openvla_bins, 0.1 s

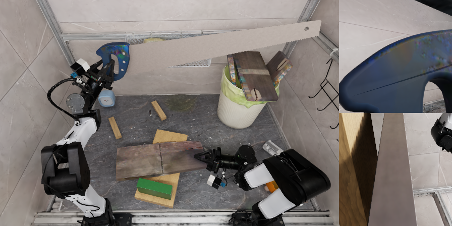R 115 187 760, -99 -10 8, 2 -73 -69, 19. L -221 -187 669, 52 -85 -5, 79 50 -34, 27. Camera 876, -2 -64 -77

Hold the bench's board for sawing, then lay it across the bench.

127 128 128 129 128 128 0 128 128 128 128 128 128 0
